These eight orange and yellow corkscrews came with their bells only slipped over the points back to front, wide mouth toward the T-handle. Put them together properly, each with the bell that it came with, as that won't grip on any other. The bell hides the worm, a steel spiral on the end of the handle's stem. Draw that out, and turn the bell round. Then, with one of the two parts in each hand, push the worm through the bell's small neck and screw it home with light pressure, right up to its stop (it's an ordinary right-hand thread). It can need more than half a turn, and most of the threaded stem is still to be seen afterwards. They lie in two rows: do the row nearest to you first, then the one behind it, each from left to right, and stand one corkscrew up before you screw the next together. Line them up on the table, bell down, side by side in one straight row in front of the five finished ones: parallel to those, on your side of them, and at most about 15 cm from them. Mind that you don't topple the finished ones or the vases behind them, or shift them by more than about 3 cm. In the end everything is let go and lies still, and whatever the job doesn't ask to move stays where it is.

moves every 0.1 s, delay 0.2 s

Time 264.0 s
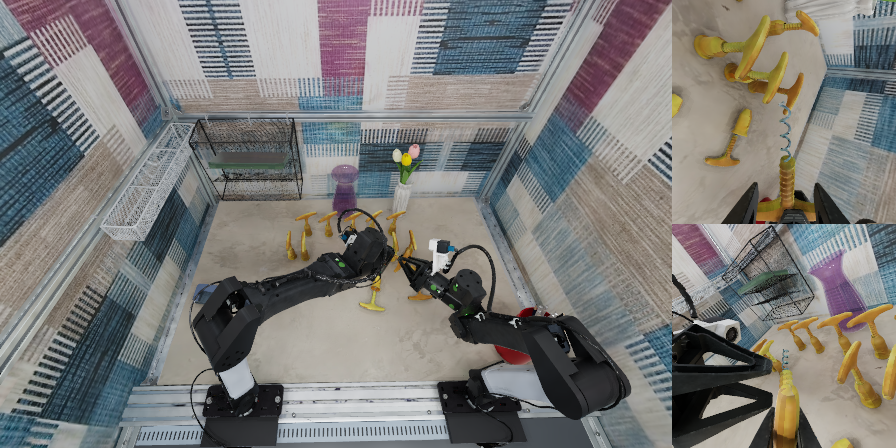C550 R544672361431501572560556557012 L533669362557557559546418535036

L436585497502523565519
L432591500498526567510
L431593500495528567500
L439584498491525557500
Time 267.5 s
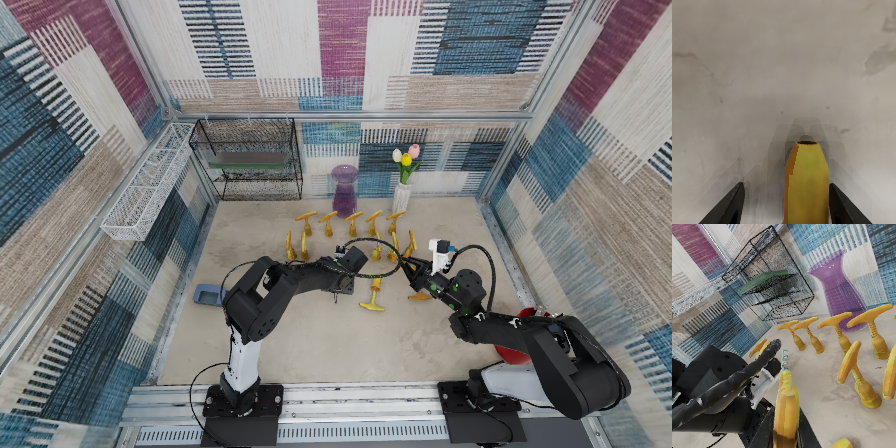C550 R544672361431501572560556557012 L498718362495592538599508493054

L514468493504501493500
L509485494501500496500
L507492496500500497500
L507491498501500496500
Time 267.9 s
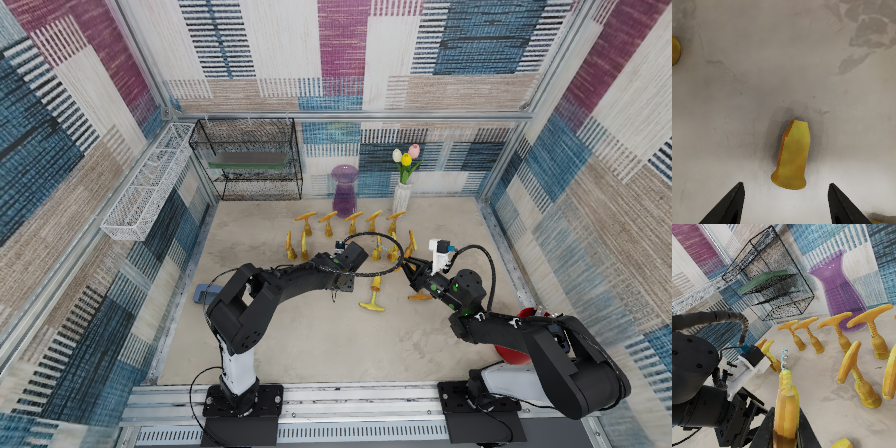C550 R544672361431501572560556557012 L499708361499591541600505491054

L508491499501500496500
L508491499501500496500
L507491499501500496500
L506491500502500496500
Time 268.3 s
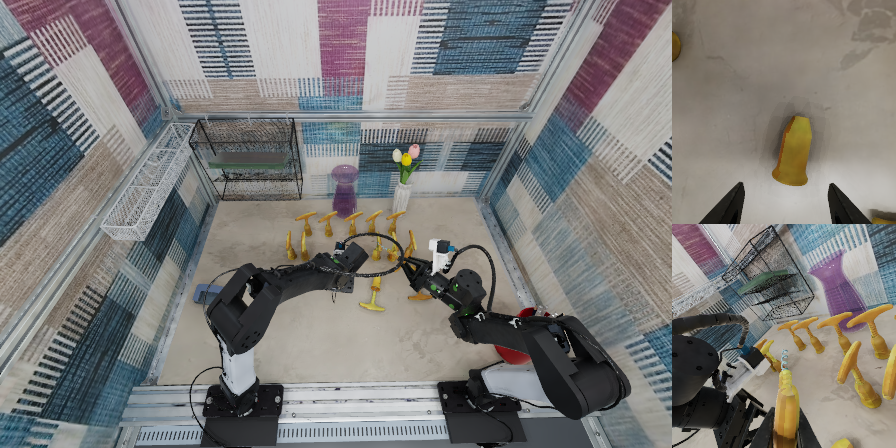C550 R544672361431501572560556557012 L499708360499591541600505491054

L505492501502500497500
L503495501
L502498501
L501500502
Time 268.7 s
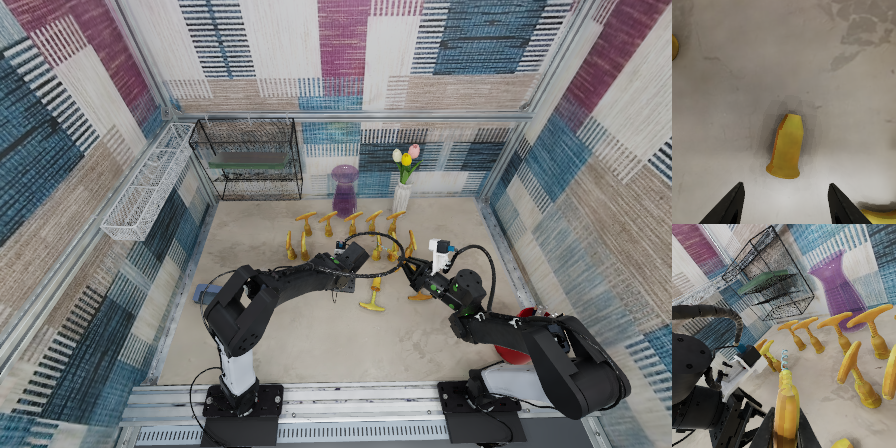C550 R544672361431501572560556557012 L500706360502591542600502492054

hold
hold
hold
hold
hold
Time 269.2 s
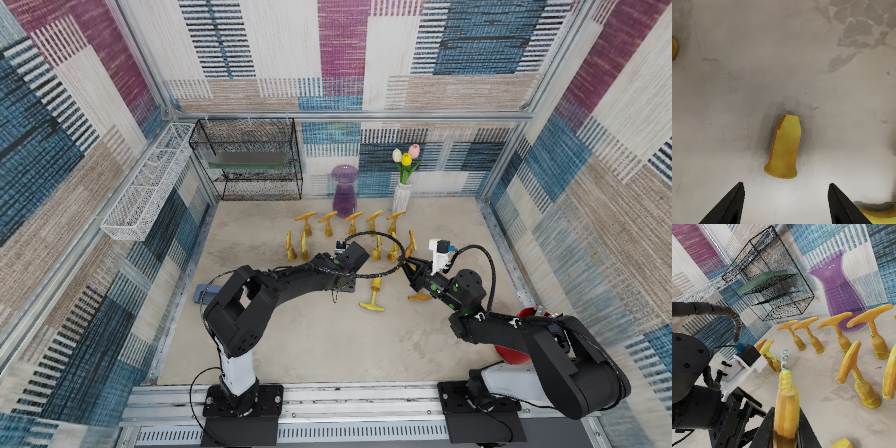C550 R544672361431501572560556557012 L501706360502591542600501492054

hold
L505514511502511498500
L510527522504523497500
L505536520502521498500
L497540515500513501500
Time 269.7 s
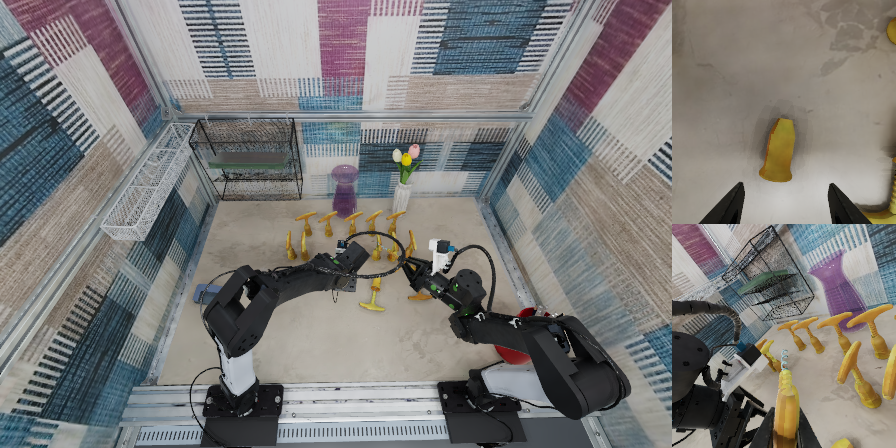C550 R544672361431501572560556557012 L503707362509589544599498484054

L498534507499508502500
L500527503499505502500
L499522501499503502500
L497522499498502502500
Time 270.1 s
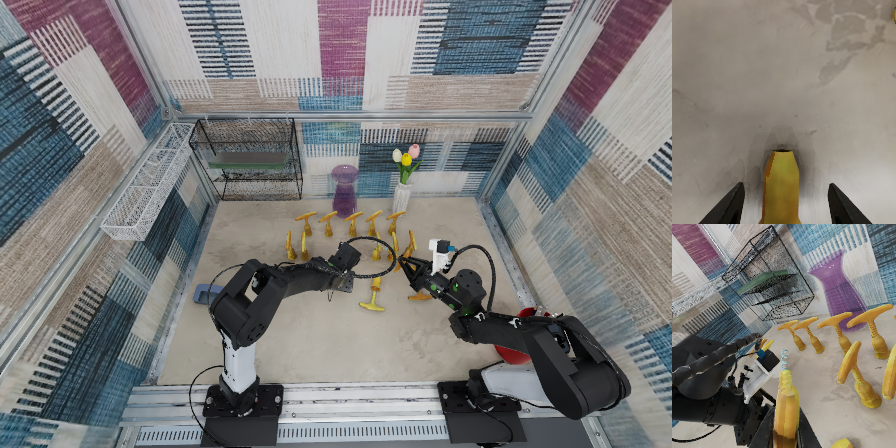C550 R544672361431501572560556557012 L503715366513589543597498475054

L495520498497501503460
L494519497497501503460
L494516497497501503464
L494516496497501503473
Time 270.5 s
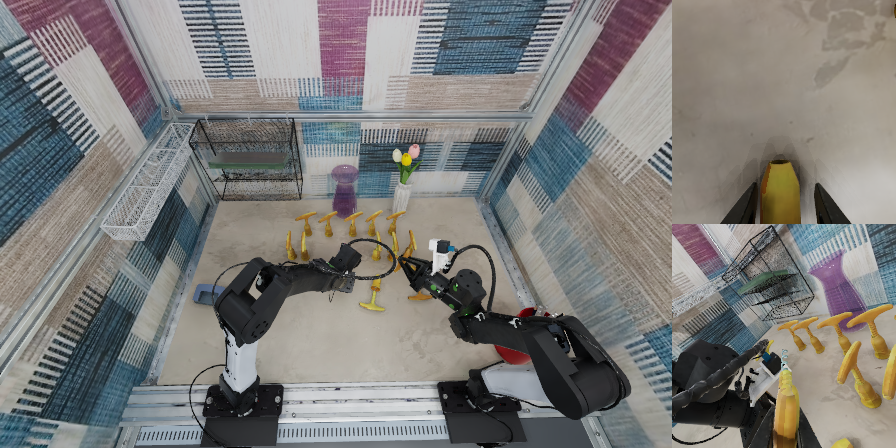C550 R544672361431501572560556557012 L503717366514589544597498474032

L493516496497501503473
L493516496497501503473
L493516495497501503490
L493516494496500503490
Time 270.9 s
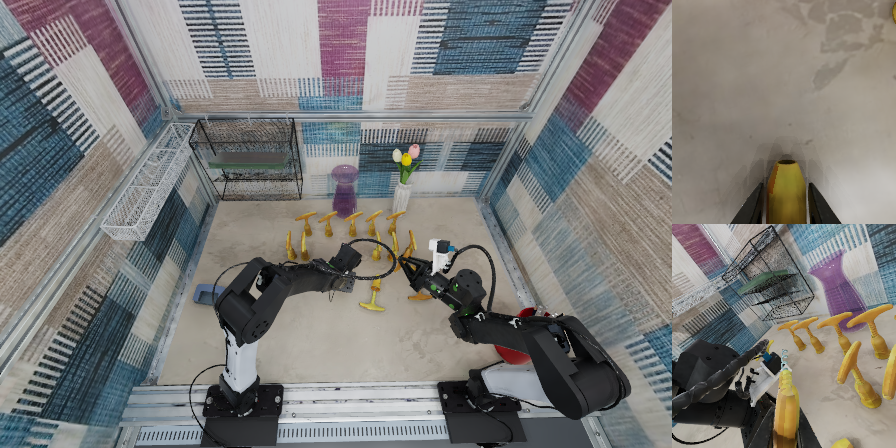C550 R544672361431501572560556557012 L504717367514588545596498473028

L493515493496500503490
L492515493495500503490
L492516492495500503490
L490506486492503506490
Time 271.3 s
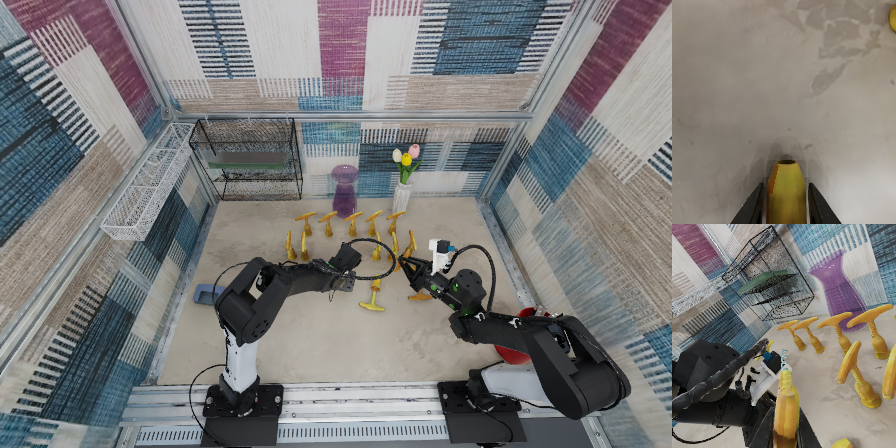C550 R544672361431501572560556557012 L504717368515588545596498473028

L487497481490505508490
R500500500507500493490 L492477485492515507490
R499500500514501486490 L499456492496523504490
R497500498524501475490 L505448498501534500490
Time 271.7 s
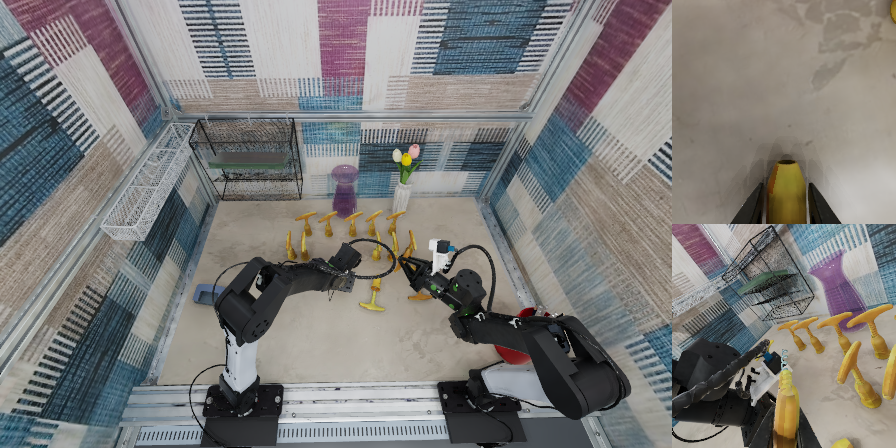C550 R544672361431501572561555557012 L502717366513590541595501469028

R495500497531501468490 L512443504506542497490
R493500494539501459490 L513446505511551495490
R490500492546501453490 L514451504515558495490
R488500490552501447490 L514448504522564494490
